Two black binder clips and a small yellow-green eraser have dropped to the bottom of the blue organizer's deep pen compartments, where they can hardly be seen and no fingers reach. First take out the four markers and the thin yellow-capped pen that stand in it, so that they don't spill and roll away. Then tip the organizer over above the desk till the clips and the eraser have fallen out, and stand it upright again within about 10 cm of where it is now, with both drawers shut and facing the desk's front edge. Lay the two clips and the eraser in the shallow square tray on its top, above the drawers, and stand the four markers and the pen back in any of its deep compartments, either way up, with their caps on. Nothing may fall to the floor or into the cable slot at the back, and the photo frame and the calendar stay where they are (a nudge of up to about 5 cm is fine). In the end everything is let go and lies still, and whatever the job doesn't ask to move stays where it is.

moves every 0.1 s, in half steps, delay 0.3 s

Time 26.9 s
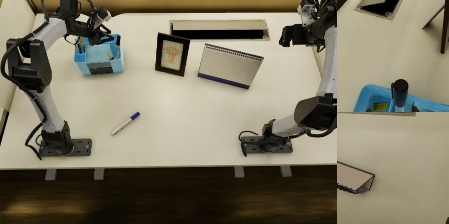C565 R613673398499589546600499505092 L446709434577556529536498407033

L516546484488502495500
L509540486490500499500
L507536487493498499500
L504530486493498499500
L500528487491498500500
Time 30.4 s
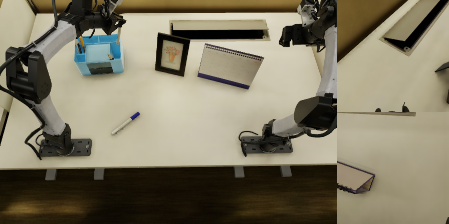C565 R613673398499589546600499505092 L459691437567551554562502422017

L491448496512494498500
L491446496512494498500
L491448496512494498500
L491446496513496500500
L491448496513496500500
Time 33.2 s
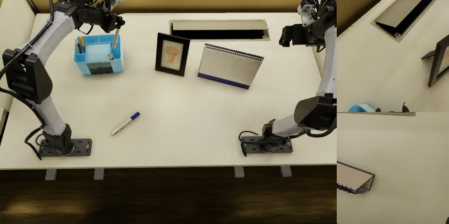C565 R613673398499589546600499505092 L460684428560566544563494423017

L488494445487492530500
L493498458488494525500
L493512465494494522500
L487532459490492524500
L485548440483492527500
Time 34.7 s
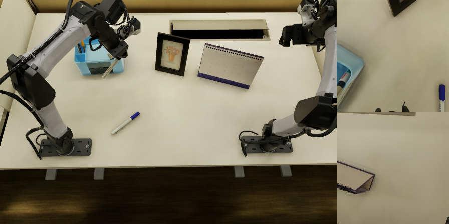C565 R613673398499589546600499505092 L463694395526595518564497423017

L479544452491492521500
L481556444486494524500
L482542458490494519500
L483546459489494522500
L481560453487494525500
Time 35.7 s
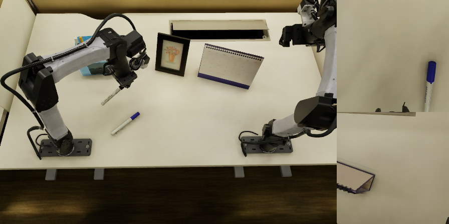C565 R613673398499589546600499505092 L464716375502600499565497424017

L487558455486496521500
L488560461489496517500
L490566465490494515500
L488572461488496516500
L486572469490496515500
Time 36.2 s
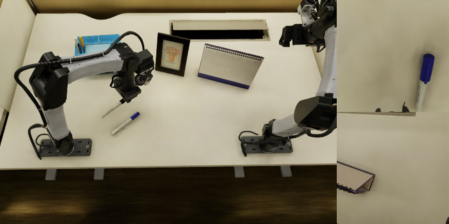C565 R613673398499589546600499505092 L464727366490599489566498425017

L487568480494496510500
L486552487495496507500
L482538487496498509500
L485522490497498506500
L486514491
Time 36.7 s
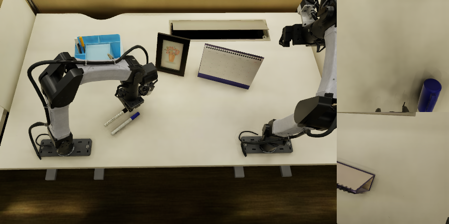C565 R613673398499589546600499505092 L464740362485598485567498426017

L486510491498500505514
L487508493498500505514
L487508493498500505508
L487508493
L487508493
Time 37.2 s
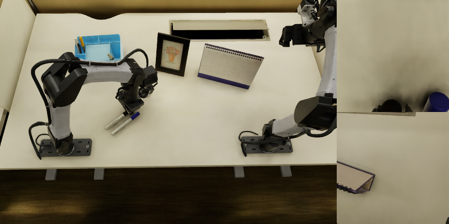C565 R613673398499589546600499505092 L464743361485597484567498426026

L487508493
L493480499501500502500
L502450508505500497500
L479426516508500489500
L461402528514498479500
L442404540518498470500
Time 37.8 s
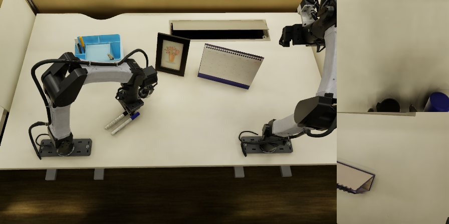C565 R613673398499589546600499505092 L463743361483597483567499426030

L422428537518498470500
L420454532515502474500
L423462530514504472500
L427460533515506469500
L427458533517506468500
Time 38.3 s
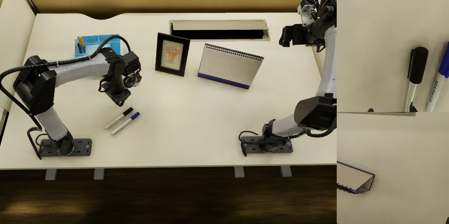C565 R613673398499589546600499505092 L453729365497599490570495429030

L454468520513510477500
L455470522513510477500
L449472528513508475500
L433466536518506470500
L459470525517510477500
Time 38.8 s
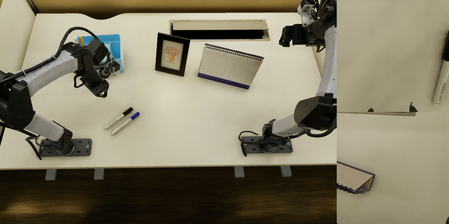C565 R613673398499589546600499505092 L438724372514599498571489431030

L464472526517512477500
L457472535515510474500
L443468547518506470500
L464470535517510477500
L468468542519512476500
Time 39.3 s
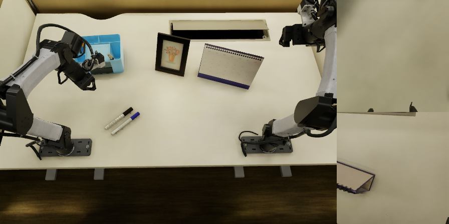C565 R613673398499589546600499505092 L427720378527596505571483432030

L462462555521510472500
L447460565524506469500
L467466548522508477500
L468466549522510477500
L462464557522508474500
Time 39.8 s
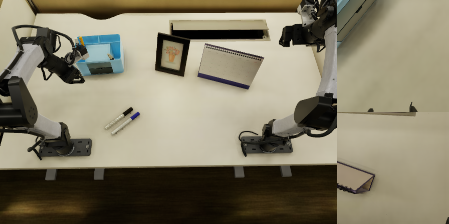C565 R613673398499589546600499505092 L415719386541590512570477432030

L446464572525504471500
L465468553522506477500
L467466552523506476500
L459462559524504473500
L444464573526500472500
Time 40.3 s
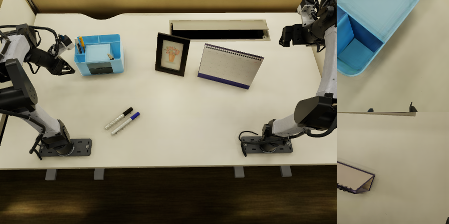C565 R613673398499589546600499505092 L405718396554582519567472431030

L462468555523502479500
L466462555523502479500
L465456558521502480500
L460458565524500480500
L464464556520500482500
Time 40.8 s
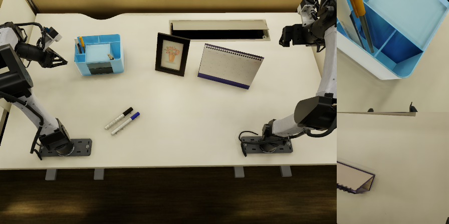C565 R613673398499589546600499505092 L397716406565572524562467429030

L478468535518500488500
L488452545516500491500
L496438559513500495500
L496446552512500496500
L502464529506498494500
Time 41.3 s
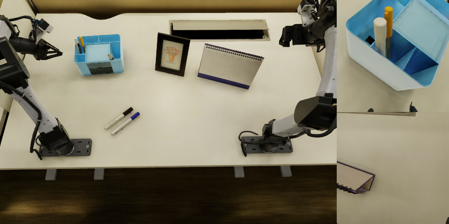C565 R613673398499589546600499505092 L392713415572563528559465427030

L504478512502498495500
L502482508
L502482508
L502482508
L502482508
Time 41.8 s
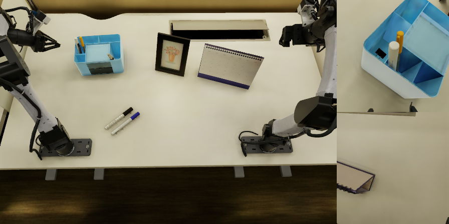C565 R613673398499589546600499505092 L390708421572562531559468426030

L502482508505500497500
L501484506
L502490504
L502492504
L501492502
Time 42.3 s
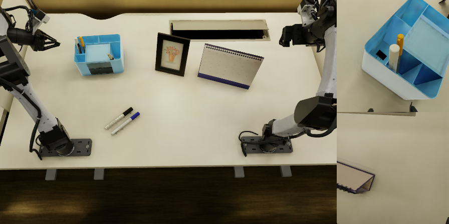C565 R613673398499589546600499505092 L390707421572562532559468426030

L501492502
L501492502
L501492502
L501492502
L501492502
L501494502
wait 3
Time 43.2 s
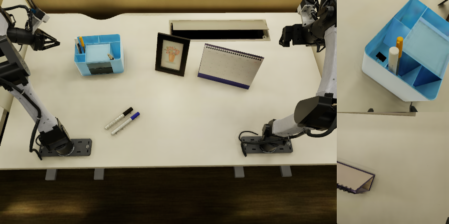C565 R613673398499589546600499505092 L391707422573561532559468426030

hold
L518502504510496493500
L537504510516494484500
L559510512520490473500
L568502513523488467500
L567496509519488464500
L564498500510488463500
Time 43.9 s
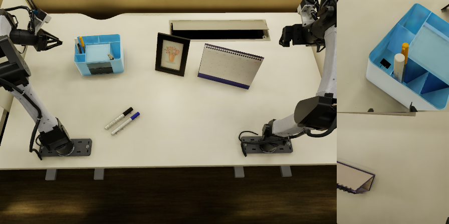C565 R613673398499589546600499505092 L393709425574556538559473424030

L553510492495492471500
L543520486486494478500
L528518489486494487500
L519516490490494494500
L512514489493496495500
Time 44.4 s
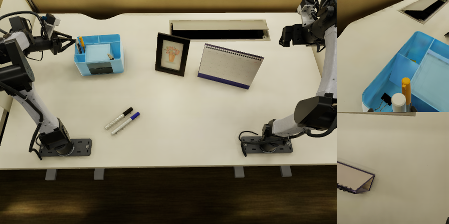C565 R613673398499589546600499505092 L404713431579537550559478423030

L509516488495496498500
L505512488
L505510488
L503506494
L501506497498498501500
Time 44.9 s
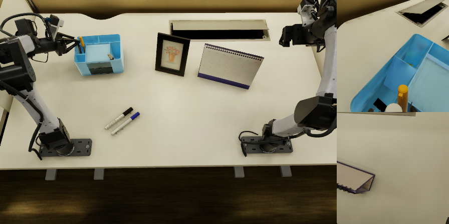C565 R613673398499589546600499505092 L407715431579535550559473424030

L501506497500498500495
L499504498500498500495
L500506496498498501494
L500506496498500501494
L500506496498500501494
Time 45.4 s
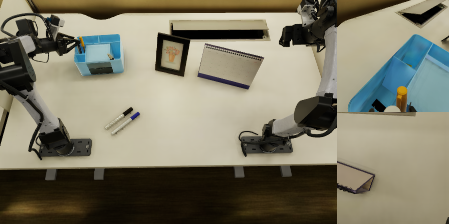C565 R613673398499589546600499505092 L408715431580535550559472425027

L500506496500500500494
L499504498501500502494
L499506498501500502494
L499506498501498502495
L499506498501498502495
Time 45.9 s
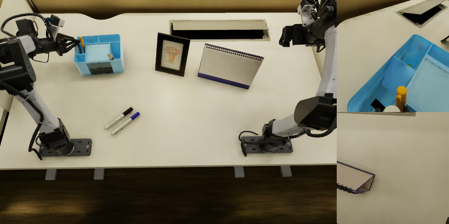C565 R613673398499589546600499505092 L408715431580535549559471425016

L498506496501498502495
L498506496501500502495
L497486499501500502507
L496464502504500503500
L493438508507490508500
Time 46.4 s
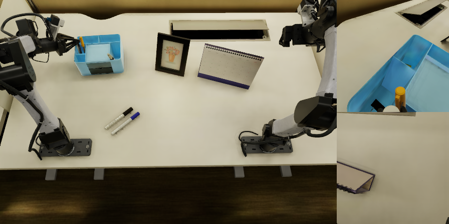C565 R613673398499589546600499505092 L408715431580535549559471425013

L491418514508482511500
L491396516506468515500
L491384521502458517500
L487386523500450516500
L481392528497446515500
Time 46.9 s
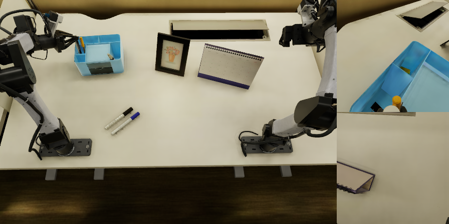C565 R613673398499589546600499505092 L408709432577536552562471427013

L476408527497448515500
L474420523498452513500
L474450514499464510500
L475470509499474507500
L480480504501482506500
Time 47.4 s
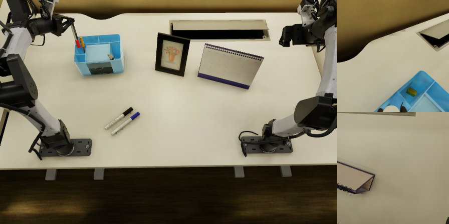C565 R613673398499589546600499505092 L409689436560542568579477444013

L483480502503486505500
L487476500506490506500
L488476499507492505500
L488476499507492505500
L490476499507492505500
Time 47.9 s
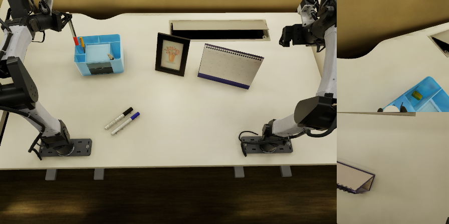C565 R613673398499589546600499505092 L407687437552546572585477453013

L490476499507492505500
L490476499507492505500
L490476499507494505500
L490476499508494507500
L490474499508494507500
L503470480501498515500
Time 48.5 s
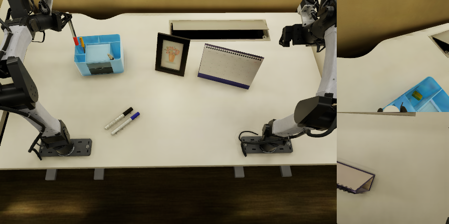C565 R613673398499589546600499505092 L407687437552546572585476453013

L518466461495502523500
L531458444493506533500
L534450441497508540500
L518456458504506537500
L514472458502506538500
L518490449493506538500
L515492456496504534500
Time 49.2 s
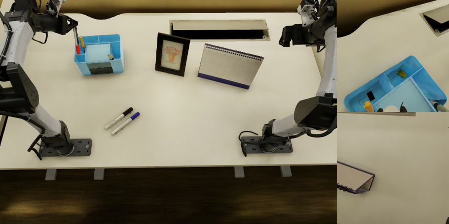C565 R613673398499589546600499505092 L416685427552561560584477451013

L516490457498504535500
L516498450494504535500
L515500456495504532500
L509510459495502532500
L507522455492502532500
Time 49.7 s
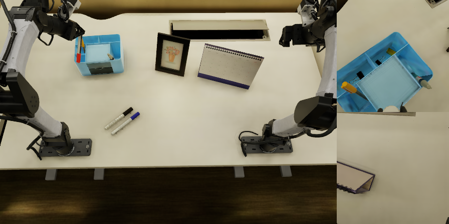C565 R613673398499589546600499505092 L424687416545576547583484446013

L509526454489502531500
L510538451487500530500
L509552450485500531500
L506560449483500532500
L505570447480500531500
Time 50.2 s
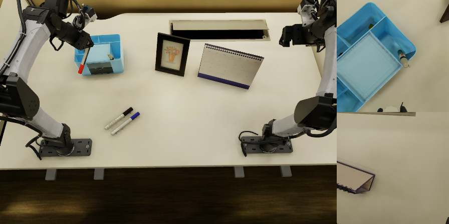C565 R613673398499589546600499505092 L432692406536587534580491440013

L505574450481498533500
L506580451479498532500
L506582451478500535500
L507584451478500535500
L508582448479502536500
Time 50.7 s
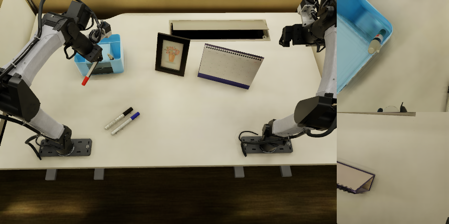C565 R613673398499589546600499505092 L439701395524595521576495435013

L507580446481500536500
L507578446481502536500
L506576444481502536500
L509576445481502536500
L510576447483502536500
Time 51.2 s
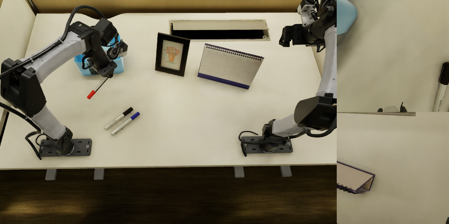C565 R613673398499589546600499505092 L448713385510599505572496430013

L510576447483502536500
L495554466490500528500
L491560475493498524500
L490568478495500521500
L488574474494502522500
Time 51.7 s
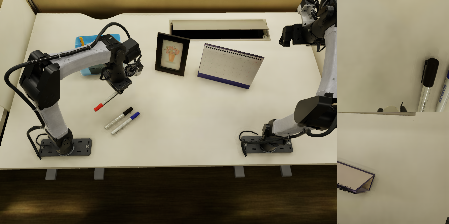C565 R613673398499589546600499505092 L456726374494599490567497426013

L483574482496500518500
L480568493500498513500
L478556496501498511500
L474546494502500512500
L475532495501500511500
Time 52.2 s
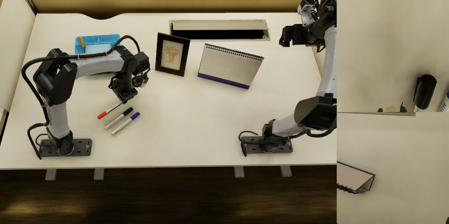C565 R613673398499589546600499505092 L458737370486598485566498425013

L476524497503500510500
L476520497503500510514
L476518497503500510514
L476516497503500510508
L477516499503500510500
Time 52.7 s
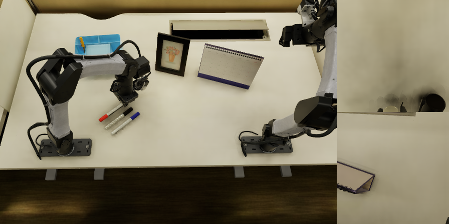C565 R613673398499589546600499505092 L458742369486598485567498426016

L477516499503500510500
L477516499503500510500
L482488505506498506500
L489458513510498501500
L470430528517494493500
